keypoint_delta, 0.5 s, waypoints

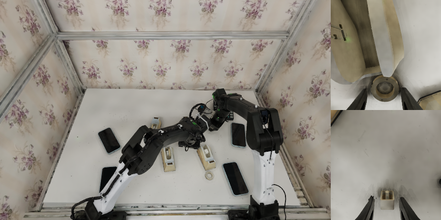R 263 848 580, -13 99 8, 62 2 78, 36. L 125 856 484, 4 95 30, 99 1 -16, 49. Camera 870, 1 77 64, 100 -1 0

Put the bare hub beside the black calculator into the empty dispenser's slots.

R500498500517502521486500484 L500505500503501496494500499
